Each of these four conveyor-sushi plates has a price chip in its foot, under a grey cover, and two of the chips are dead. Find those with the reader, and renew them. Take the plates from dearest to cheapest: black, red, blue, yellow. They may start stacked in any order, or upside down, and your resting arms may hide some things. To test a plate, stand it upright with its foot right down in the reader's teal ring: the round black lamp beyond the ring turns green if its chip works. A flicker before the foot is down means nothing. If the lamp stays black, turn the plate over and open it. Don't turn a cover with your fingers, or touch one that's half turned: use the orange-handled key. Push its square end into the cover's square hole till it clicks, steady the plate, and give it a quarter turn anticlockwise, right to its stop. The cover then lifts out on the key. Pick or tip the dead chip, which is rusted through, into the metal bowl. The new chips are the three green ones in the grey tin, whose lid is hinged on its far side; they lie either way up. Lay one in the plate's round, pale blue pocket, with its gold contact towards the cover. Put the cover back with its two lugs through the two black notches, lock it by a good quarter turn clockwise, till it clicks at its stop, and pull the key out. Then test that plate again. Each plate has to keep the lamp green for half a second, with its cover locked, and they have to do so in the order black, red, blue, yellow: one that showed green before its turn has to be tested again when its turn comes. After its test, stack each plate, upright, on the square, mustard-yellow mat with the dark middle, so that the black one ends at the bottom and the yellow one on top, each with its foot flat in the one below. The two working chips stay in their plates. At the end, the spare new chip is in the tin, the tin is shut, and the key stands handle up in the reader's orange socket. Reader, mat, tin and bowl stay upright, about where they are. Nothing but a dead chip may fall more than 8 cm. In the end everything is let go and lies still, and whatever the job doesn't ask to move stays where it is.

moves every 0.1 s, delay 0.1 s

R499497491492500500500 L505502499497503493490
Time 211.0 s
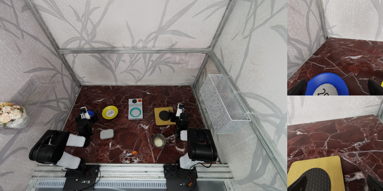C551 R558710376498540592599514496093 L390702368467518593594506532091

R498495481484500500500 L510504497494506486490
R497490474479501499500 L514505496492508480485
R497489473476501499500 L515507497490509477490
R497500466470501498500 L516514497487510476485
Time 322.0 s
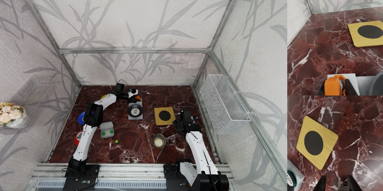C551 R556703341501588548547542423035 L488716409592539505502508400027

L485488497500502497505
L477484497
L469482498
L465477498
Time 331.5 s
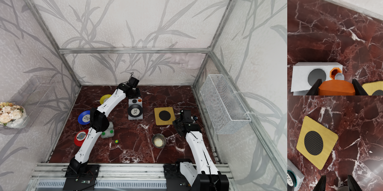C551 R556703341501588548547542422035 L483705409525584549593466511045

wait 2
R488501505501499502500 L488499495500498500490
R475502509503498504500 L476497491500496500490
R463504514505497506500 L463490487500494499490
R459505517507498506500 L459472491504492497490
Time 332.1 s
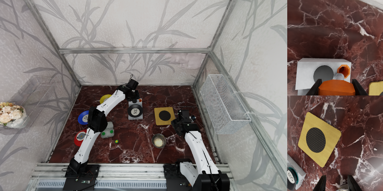C551 R549703343496587549549545425035 L477710405522587545594469514045

R461507518507499506500 L457472492504492497490
R461505520507500507495 L459475490504491497490
R461504521508501508495 L462479487504492497490
R460503522508500508492 L462481483504492497490
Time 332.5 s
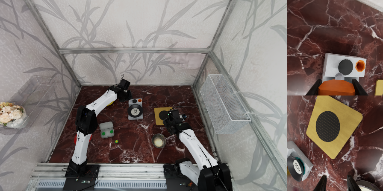C551 R535705347487584553550551430031 L462706400519587546592469522045

R473502517506501506494 L475482490504494498490
R473502518506501506500 L475481489504493497490
R469501518507501507500 L473482487504493497490
R459503519507499508500 L464486477502492498490
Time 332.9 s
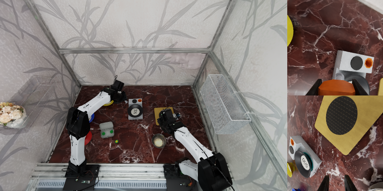C551 R525706351481581556547557433026 L454703395517586547591468526045

R470501516506500506500 L473485485503493498490
R470500518506500507500 L474483485504493498490
R467498520507499508500 L474486482503493498490
R457498521507497510500 L466489474501492499490
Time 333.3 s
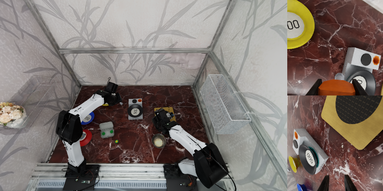C551 R514710355474578557546562436026 L443701388514586548589467532045

R466495518506498508500 L473488483502493499490
R465490521507498510500 L473488482502493499490
R461489522507497512500 L473490478502493499490
R453492522506495513500 L466493470500491499490
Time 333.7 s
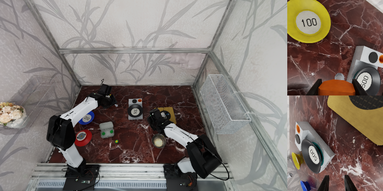C551 R506711359469575559543566439026 L436699383512586549587467537045

R463493516505496511500 L474492479501493499490
R468491514505497510500 L475491479501493499490
R472490513505497509500 L474495474500493499490
R469492514504496509500 L467497466499492499490
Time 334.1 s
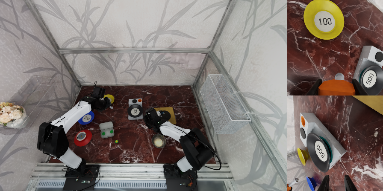C551 R497712362461571559539571441026 L426697375509586550584466543045

R475493511503497507500 L475495474500493499490
R482492508503498505500 L477494474500494499490
R488492505503498504500 L476498471499494499490
R490493504503498503500 L469501464497493499490
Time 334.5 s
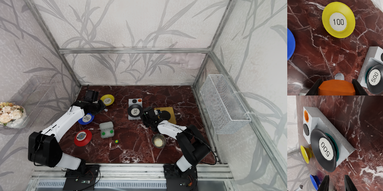C551 R494712364459569560538572442026 L417695368506585552580465548045

R491494504503498503500 L477499472497494499490
R491494504502498503500 L480498474498495499490
R492496503502499502500 L483501475497496499490
R494497502 L480504472497496500490
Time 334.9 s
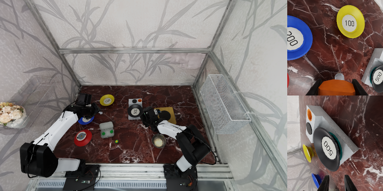C551 R492710364457567560537574444026 L410694361504585552577464553045

R497499501 L482502474497497500490
L487503478497498500490
L489503481497498500490
L492505483497499500490
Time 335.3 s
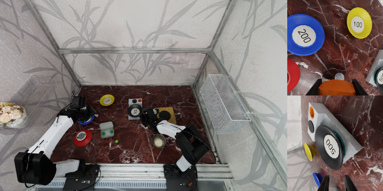C551 R491710364456566561537575445026 L405693357502586552575464556045

L492504484
L493504485498499500490
L493503485
L494504485498499499490
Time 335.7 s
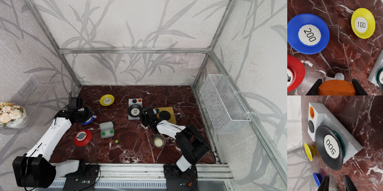C551 R491710365456566561537575445026 L403693354501586552574464557045

L495504487
L497504490
L500504491
L500504492
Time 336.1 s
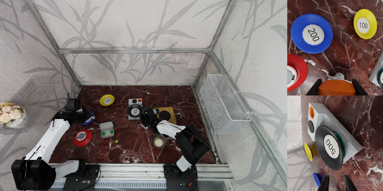C551 R491710365456566561537575445026 L402693353501586551574464558045

L500504492
L500504493
L500503494
L500502496
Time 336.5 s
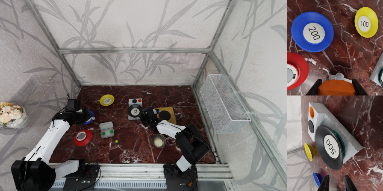C551 R491710365456566561537575445026 L402693352502586551574465558045

L500501498
hold
hold
hold
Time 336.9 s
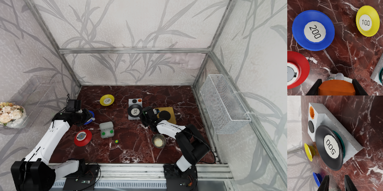C551 R491710365456566561537575445026 L402693351502587550574465558045

R499506503500500500489
R497511505500500500489
R497510505500500500494
R496507505
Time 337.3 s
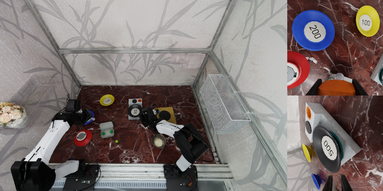C551 R491714365457568559538573443015 L402693351502587550574465558045

R496503506
R495503507
R496503506
R496502506
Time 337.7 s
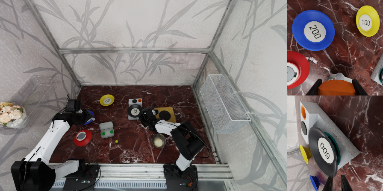C551 R490716366457568560538573444015 L402693351502587550574465558045

R496501506
R495502506
R497502505
R498500503
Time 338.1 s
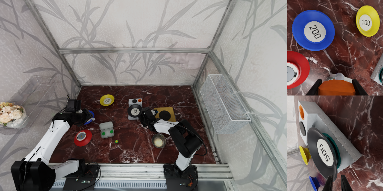C551 R489718368457568560538574444015 L402693351502587550574465558045

R498498502
R499497502
R499498502
R499498501
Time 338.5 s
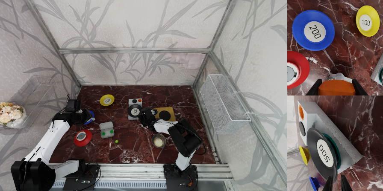C551 R489718368457567560537574444015 L402693351502587550574465558045

hold
hold
hold
hold
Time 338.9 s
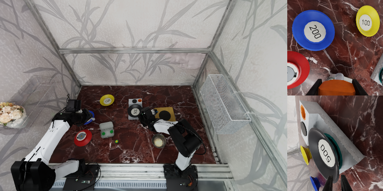C551 R489717368456566561537575445015 L402693351502587550574465558045

hold
R499502502
R498503503
R497504505
R497504506
R496504506
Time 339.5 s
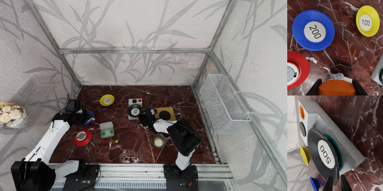C551 R488718369457567561537574445015 L402693351502587550574465558045

R496505506
R496506507
R496506507
R498503505
